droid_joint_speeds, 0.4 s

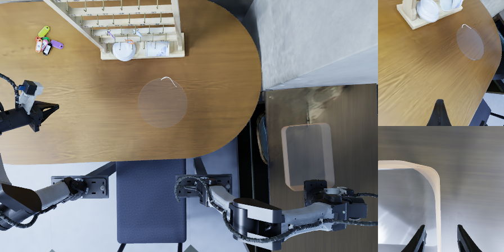R joints -91 103 77 -56 -5 -4, 5 -591 80, 8 -14 -99, -100 -7 -7, 41. L joints 29 93 70 -72 47 62, 290 251 151, 30 -68 -67, -58 -69 43, 0. Camera 241 -169 1104, -2 -1 -100, -1 -100 1

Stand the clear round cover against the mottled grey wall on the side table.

[0.11, -0.12, 0.50, -0.65, 0.07, 0.08, 0.53, 0.00, 0.00, 0.00, 0.00, 0.00, 0.00, 1.00]
